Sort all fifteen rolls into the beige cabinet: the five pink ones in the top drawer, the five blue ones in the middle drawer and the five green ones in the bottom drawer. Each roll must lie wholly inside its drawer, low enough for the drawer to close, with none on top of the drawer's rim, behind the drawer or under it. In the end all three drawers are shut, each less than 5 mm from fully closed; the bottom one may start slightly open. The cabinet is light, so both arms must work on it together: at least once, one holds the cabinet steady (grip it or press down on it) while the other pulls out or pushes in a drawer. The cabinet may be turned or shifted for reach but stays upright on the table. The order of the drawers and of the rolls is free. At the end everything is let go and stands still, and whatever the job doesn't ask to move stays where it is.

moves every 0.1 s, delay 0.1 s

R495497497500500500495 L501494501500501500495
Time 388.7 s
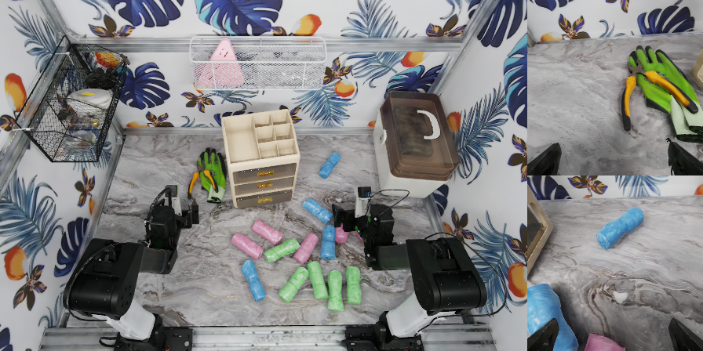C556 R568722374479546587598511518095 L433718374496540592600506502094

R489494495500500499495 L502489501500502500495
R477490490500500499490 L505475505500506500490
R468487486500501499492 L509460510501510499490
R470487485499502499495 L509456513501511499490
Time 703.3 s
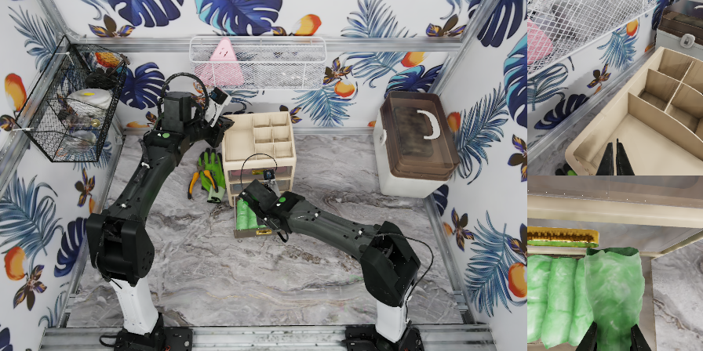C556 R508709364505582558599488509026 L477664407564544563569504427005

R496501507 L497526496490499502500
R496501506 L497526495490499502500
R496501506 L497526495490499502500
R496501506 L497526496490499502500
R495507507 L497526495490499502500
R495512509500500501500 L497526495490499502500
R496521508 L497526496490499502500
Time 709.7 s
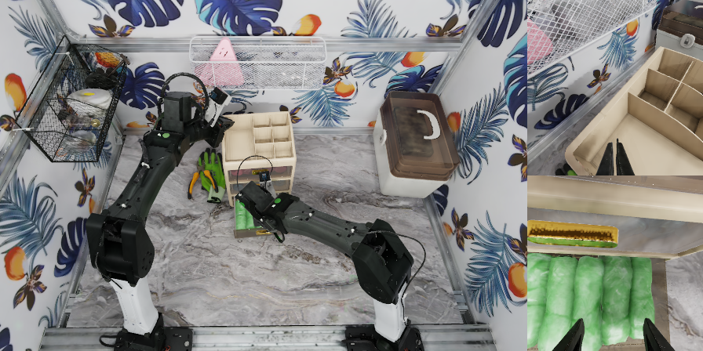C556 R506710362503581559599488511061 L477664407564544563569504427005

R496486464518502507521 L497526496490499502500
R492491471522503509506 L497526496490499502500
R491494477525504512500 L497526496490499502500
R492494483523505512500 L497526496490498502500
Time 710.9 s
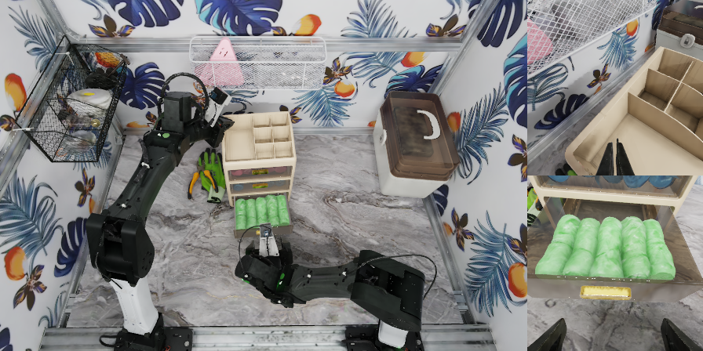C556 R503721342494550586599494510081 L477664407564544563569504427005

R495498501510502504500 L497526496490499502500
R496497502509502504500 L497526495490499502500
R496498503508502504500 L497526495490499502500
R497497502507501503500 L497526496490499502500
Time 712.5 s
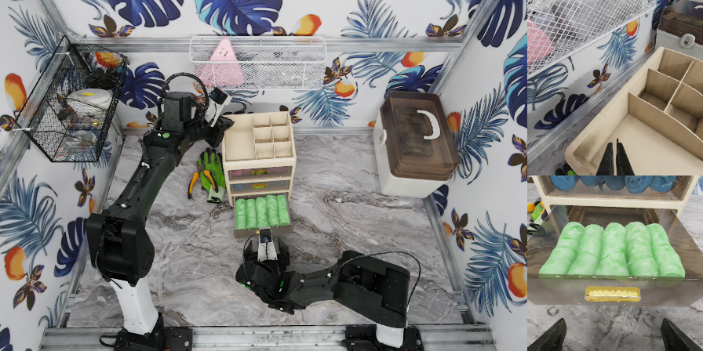C556 R501723343493542590600497509081 L477664407564544563569504427005

R500496499 L497526495490499502500
R500496499 L497526496490499502500
R500496499 L497526495490499502500
R500497499 L497526495490499502500
R500498500 L497526496490499502500
L497526495490499502500
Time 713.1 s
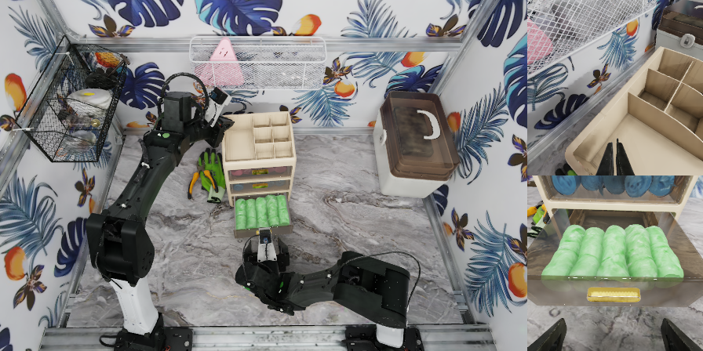C556 R501722343493540591600498509081 L477664407564544563569504427005

L497526496490499502500
L497526496490499502500
L497526495490499502500
R499500506 L497526496490499502500
R499500512 L497526496490499502500
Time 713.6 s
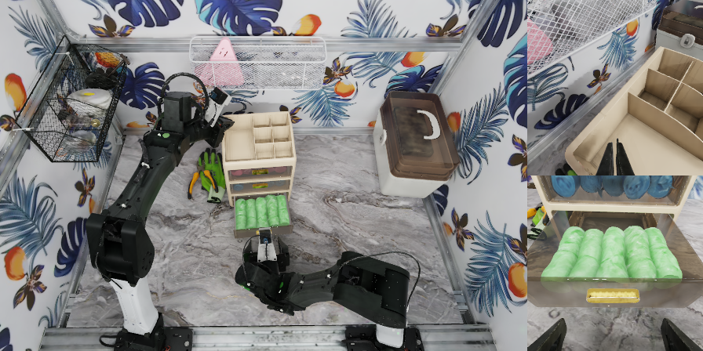C556 R501722343493540591600497508081 L477664407564544563569504427005

R497500522 L497526496490499502500
R496499529 L497526496490499502500
R492497539 L497526496490499502500
R487494544499498504500 L497526496490499502500
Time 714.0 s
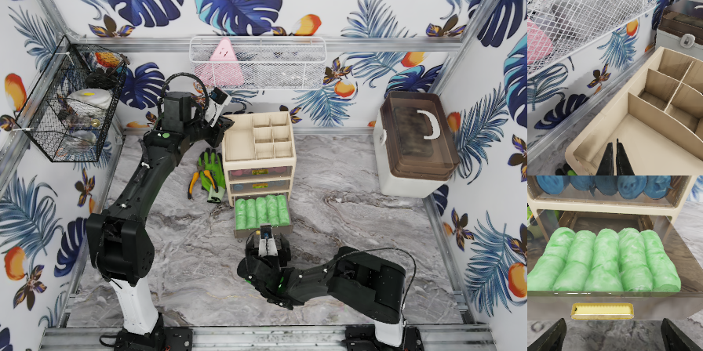C556 R503724350497540592600494506081 L477664407564544563569504427005

R485493534499497504500 L497526496490498502500
R485493537499497504500 L497526496490498502500
R486493539500496504500 L497526496490499502500
R487494536500496504500 L497526496490499502500
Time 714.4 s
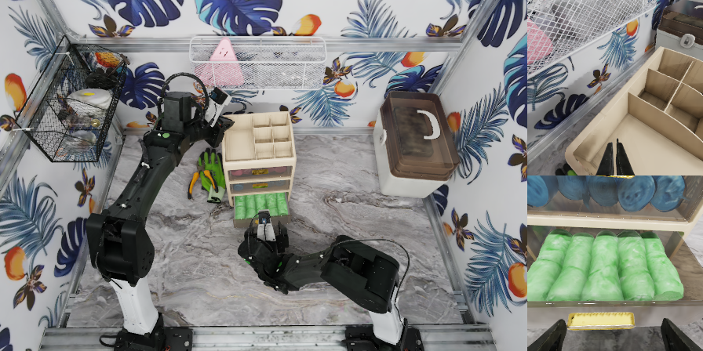C556 R501724360497541591600493506081 L477664407564544563569504427005

R488493540500497505500 L497526495490499502500
R487493542500496504500 L497526495490499502500
R487493534500497504500 L497526495490499502500
R489493531500497504500 L497526495490499502500
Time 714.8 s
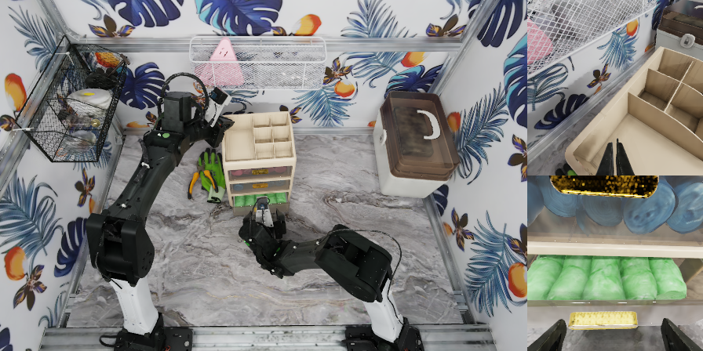C556 R500724370497541591600494506081 L477664407564544563569504427005

R489493528500496504500 L497526495490499502500
R489493529500496504500 L497526496490499502500
R490493529500497504500 L497526496490499502500
R491493524500497504500 L497526495490499502500
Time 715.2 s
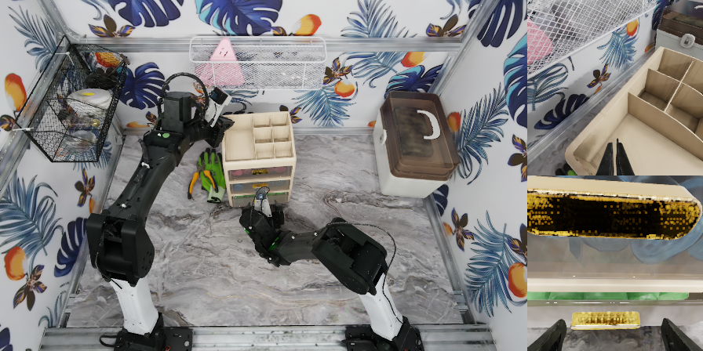C556 R499725378497542591600494506082 L477664407564544563569504427005

R491493520500497504500 L497526496490499502500
R493492517501498504500 L497526496490499502500
R495491516501499505500 L497526496490499502500
R497490516502500505500 L497526496490499502500
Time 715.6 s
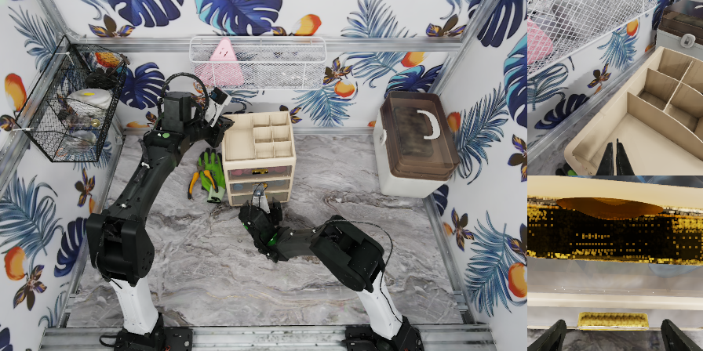C556 R498725379495543590599493509082 L477664407564544563569505427005

R497490516502500506500 L497526496490499502500
R498490510502500506500 L496521496490500502500
R498489504502500506500 L496517497490500502500
R499488495502500506500 L495504498490503502500
R500486486502500505500 L493492500491505502500
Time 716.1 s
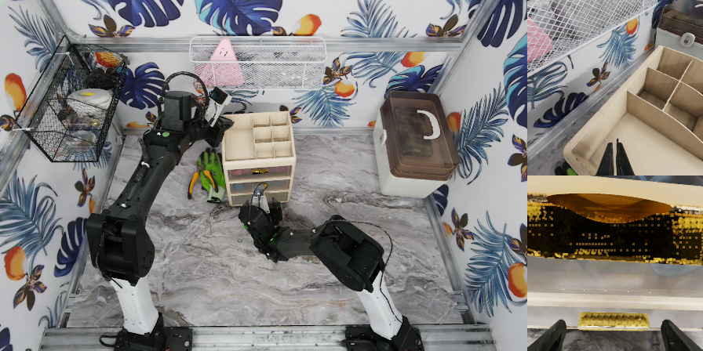C556 R498726379495543590599493509082 L477664407564547561568502427005

R501474474503500505500 L492482500493506502500
R498457467504500507500 L491472499497506501500
R497438460506500509500 L485461488501505499540
R500433457507502508500 L479452478503504498540
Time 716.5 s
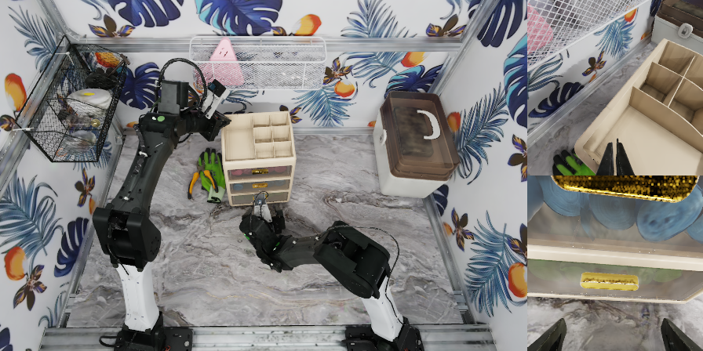C556 R498721369493542591599492511082 L473661407564555554566497425024

R504446464506503506500 L477457475504504498525
R507463474504503504500 L479456477507503498505
R509478483502503502500 L485456478510504497500
R509483487502503502500 L491455480512504497500
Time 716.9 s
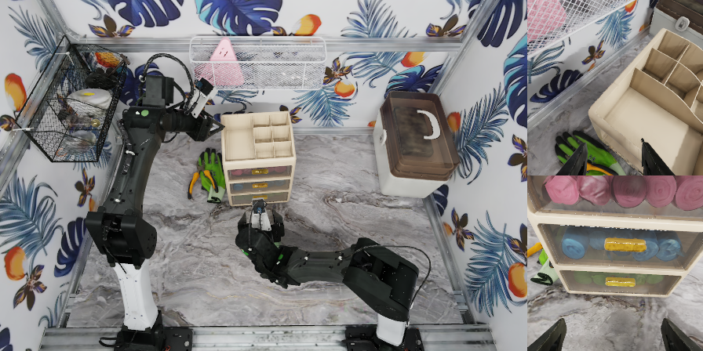C556 R497708359492536593599496511082 L466660403563559551567492426049

R507482490502502503500 L493457483512504497500
R503480491502501504500 L494460487512504497500
R503481494502501504500 L496463491512504497500
R503482495502501504500 L496465491512503497500
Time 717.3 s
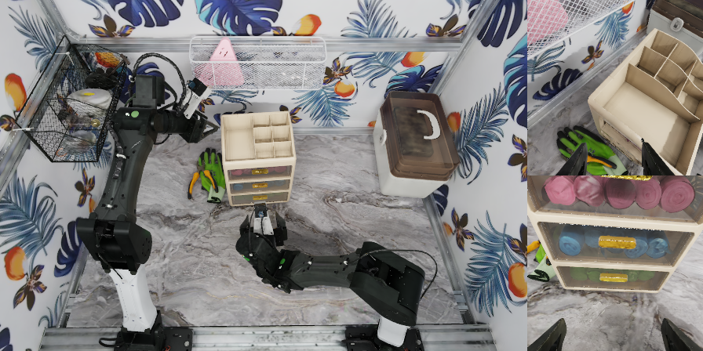C556 R499706356494535594599493509082 L463657399564558550566492426049

R503483494501501504500 L496464490512503497500
R502483492501501504500 L495462489512503497500
R502482492501501505500 L495459490513503497500
R502483495501501505500 L497461491513503497500
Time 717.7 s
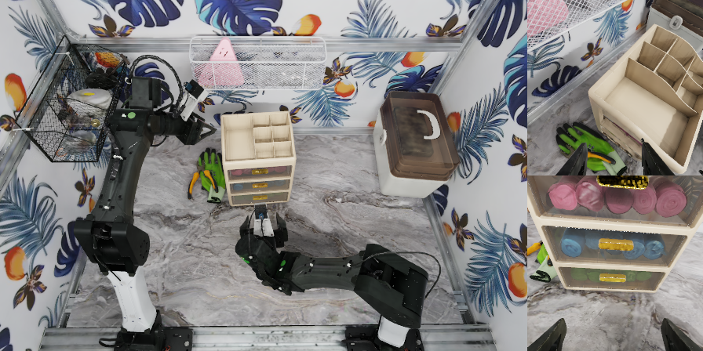C556 R499704354494534594599493509082 L462658398564559550566491426049

R503485497501501505500 L500464493513503498500
R503487499501500505500 L501465494512503498500
R502488499501500505500 L501465496513503498500
R501488499501500505500 L501465496512503497500
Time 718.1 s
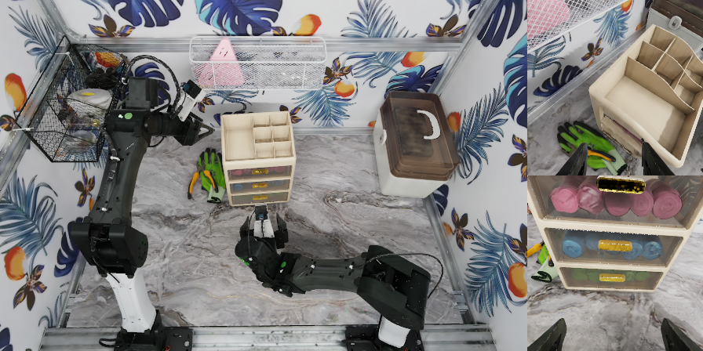C556 R500703353495534594599493508082 L461657397564559550566491425049

R500486500501500505500 L501465496513503497500
R500486500501500505500 L501465496512503497500
R500486500501500505500 L501464496513503497500
R500486500501500505500 L501463497513503498500
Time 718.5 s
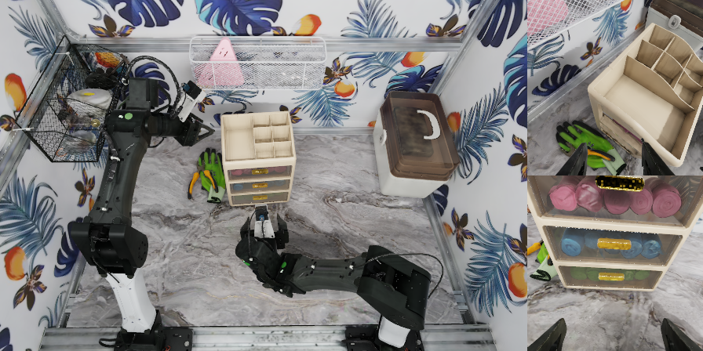C556 R500704353495534594599493508082 L461657397564559549566491425049

R500486500501500505500 L501463497513503498500
R500488500501500505500 L501463497513503498500
R499493500500500503500 L501462498513502497500
L501462498513502497500
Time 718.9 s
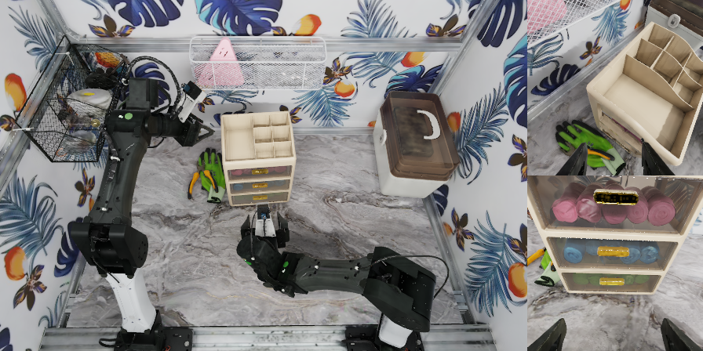C556 R500700353494532594600496508082 L461658396564559549566491425049

L501462498513502497500
L501462498513502497500
L501462498513502497500
L501462498514502497500
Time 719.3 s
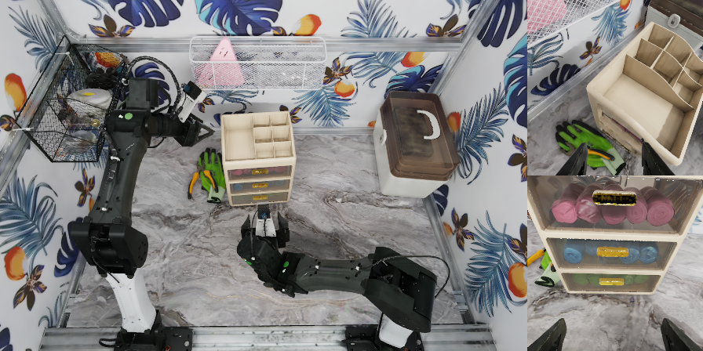C556 R500700353494533594600496508082 L461657396564559549565491425049

R498499500 L501464499513502497500
R498499501 L501469499511502498500
R498499501 L501480501508501499500
R498499501 L500486502506501499500
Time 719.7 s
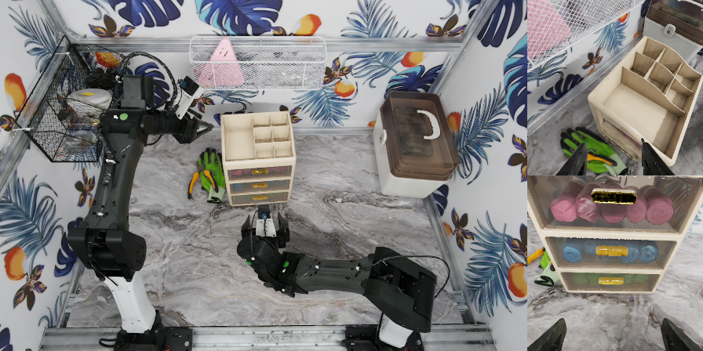C556 R500701353494533594600496508082 L461651395566554552565495424049

R498498501 L500488502505501499500
R498498501 L500488501505501499500
R498498501 L500488501505501499500
R498498501 L500488501505501499500
R497498501 L500488502505501500500
R498498501 L500488502505501500500
R498499501 L500489502505501500500
L500493501504501500500
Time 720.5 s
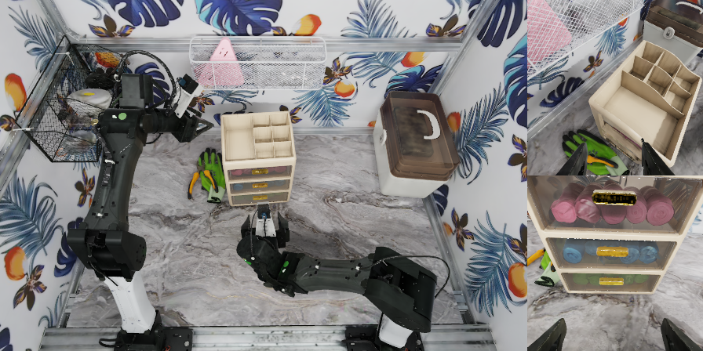C556 R500700353494533594600496508082 L461650396566553553564496424049

L500494501503501500500
L500494501503501500500
L500494501503501500500
R498499500 L500494501503501500500
R498499500 L500494501503501499500
L500494501503500499500
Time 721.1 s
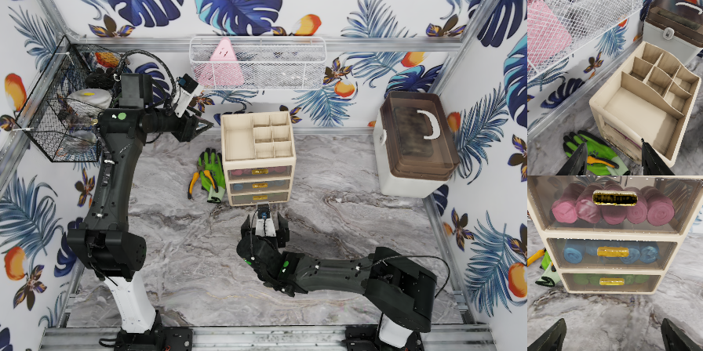C556 R500700353494533594600496508082 L461649396566553553564497423049

done
